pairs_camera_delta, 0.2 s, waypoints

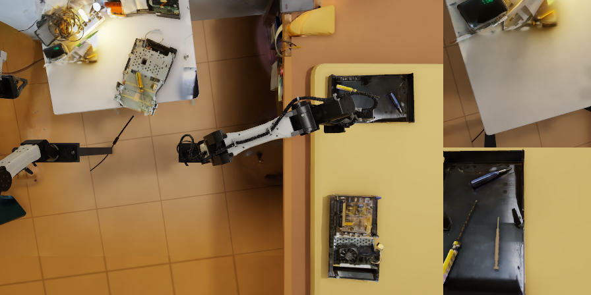R 401 -97 990, 78 -3 62, 3 100 1, 27. L -659 -215 1023, 19 -40 90, 98 10 -17, 31. Camera 1300, 1 0 -100

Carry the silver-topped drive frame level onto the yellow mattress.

R: position x=-68 y=+9 z=-60 rotation rx=-1.9 ry=+2.9 rz=+4.6 grip=+1 | L: position x=-20 y=-22 z=-2 rotation rx=+3.4 ry=-6.5 rz=-0.9 grip=+1
